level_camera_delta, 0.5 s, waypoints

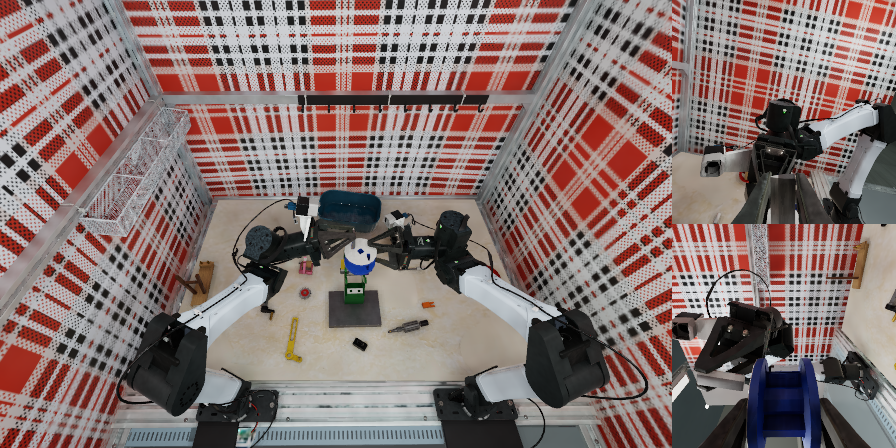R 87 582 405, -100 -1 -2, -1 100 0, 47. L 29 507 396, 96 -25 10, 5 -22 -97, 18. Camera 895, 0 77 64, 100 0 0

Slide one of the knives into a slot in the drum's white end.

R500501500500500500487 L497508503500496499486
